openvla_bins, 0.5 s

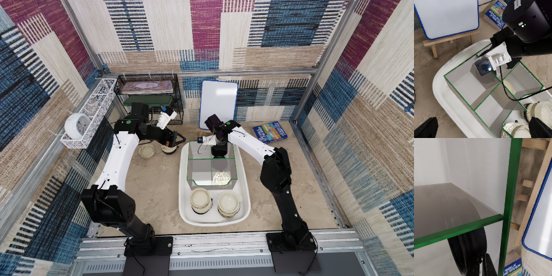R 69 31 956, 0 23 97, 0 -97 23, 0. L -133 -7 773, 69 11 72, 67 29 -68, 92. Camera 891, -2 -64 -77

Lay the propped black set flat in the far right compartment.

130 145 114 128 128 129 0 128 128 128 128 128 128 255
